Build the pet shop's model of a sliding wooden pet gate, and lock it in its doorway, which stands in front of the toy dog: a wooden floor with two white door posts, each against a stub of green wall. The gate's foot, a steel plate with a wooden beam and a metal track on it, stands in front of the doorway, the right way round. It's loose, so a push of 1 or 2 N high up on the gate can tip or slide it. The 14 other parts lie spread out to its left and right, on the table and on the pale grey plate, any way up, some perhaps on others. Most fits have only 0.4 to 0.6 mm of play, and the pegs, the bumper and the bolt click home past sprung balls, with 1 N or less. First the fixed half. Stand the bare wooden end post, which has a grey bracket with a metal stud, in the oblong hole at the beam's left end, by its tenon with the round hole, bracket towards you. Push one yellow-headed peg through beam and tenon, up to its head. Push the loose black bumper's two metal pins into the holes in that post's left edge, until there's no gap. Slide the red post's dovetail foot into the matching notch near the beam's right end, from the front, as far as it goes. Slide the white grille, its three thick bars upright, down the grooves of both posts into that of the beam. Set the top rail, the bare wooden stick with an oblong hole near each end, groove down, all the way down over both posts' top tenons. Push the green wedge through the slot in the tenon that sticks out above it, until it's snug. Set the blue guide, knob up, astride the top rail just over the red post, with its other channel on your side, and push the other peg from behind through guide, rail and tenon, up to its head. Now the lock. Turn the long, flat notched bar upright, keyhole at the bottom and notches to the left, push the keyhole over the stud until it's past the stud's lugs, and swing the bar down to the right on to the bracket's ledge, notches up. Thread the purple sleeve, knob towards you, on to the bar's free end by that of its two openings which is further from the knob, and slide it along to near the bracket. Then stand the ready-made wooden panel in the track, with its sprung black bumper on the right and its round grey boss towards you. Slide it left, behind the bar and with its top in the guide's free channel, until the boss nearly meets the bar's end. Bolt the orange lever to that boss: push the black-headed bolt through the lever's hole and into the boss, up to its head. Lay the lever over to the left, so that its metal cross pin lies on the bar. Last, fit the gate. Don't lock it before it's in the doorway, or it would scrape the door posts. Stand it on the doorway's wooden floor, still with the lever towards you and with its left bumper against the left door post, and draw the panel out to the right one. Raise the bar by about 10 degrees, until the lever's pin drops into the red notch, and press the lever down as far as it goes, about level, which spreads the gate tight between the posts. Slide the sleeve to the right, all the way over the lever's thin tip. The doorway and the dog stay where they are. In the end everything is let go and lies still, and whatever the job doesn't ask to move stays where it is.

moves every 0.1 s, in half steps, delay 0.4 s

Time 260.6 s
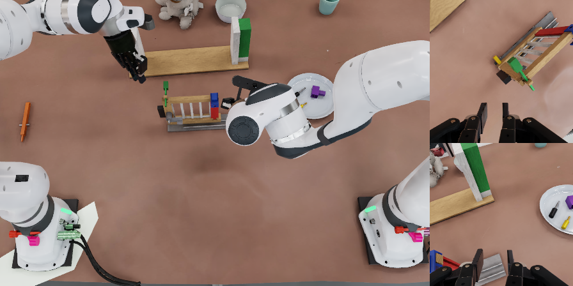C566 R525768406510578562595511470035e608642337 L437754417521595475579469447024e377640335

R555522519478518512500 L435524514514486516500
R556526517477518511500 L434528516515486514500
R555528519477518511500 L436536515515488514500
R554526518477520511500 L437540513515488514500
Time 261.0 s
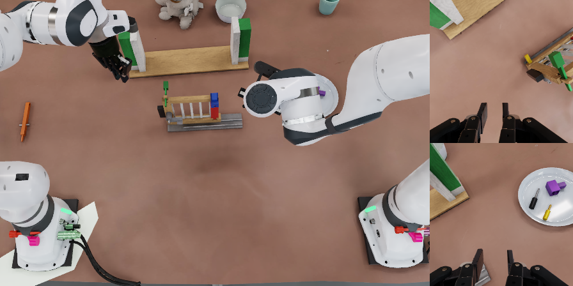C566 R538772410512587547588512454035e613641337 L423758421512599488587484454024e377639328

R552526517478518512500 L468524506509494509500
R550530516478518512500 L490508502
R551534519478518512500 L504498500
R549536518479518510500
